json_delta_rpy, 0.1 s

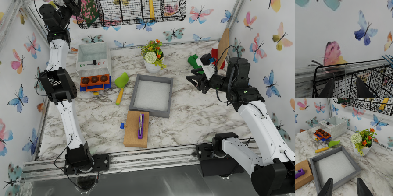R 263 -191 278, 66 67 -35, 71 -71 -1, 39. L 677 286 420, 83 -47 29, -53 -84 13, 37. Camera -170 22 860, 51 -3 -86, -9 -100 -3

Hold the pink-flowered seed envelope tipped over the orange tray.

{"right": {"grip": 0.42}, "left": {"position": {"x": -0.2, "y": -0.4, "z": -0.3}, "grip": 0.38}}
